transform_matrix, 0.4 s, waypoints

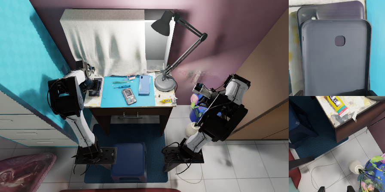R 248 -330 134, 23 43 -87, 87 -49 -1, 25. L 412 301 34, 32 -3 -95, -8 -100 0, 70. Camera -151 -13 856, 52 -1 -85, -1 -100 1
right matrix: 0.433 0.870 0.234 0.248 0.756 -0.492 0.432 -0.330 0.491 -0.010 -0.871 0.134; gripper: 0.025
left matrix: 0.944 -0.081 0.321 0.412 -0.076 -0.997 -0.029 0.301 0.322 0.003 -0.947 0.034; gripper: 0.070

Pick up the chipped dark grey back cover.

right matrix: 0.433 0.871 0.234 0.248 0.756 -0.492 0.432 -0.330 0.491 -0.010 -0.871 0.134; gripper: 0.027
left gripper: 0.067
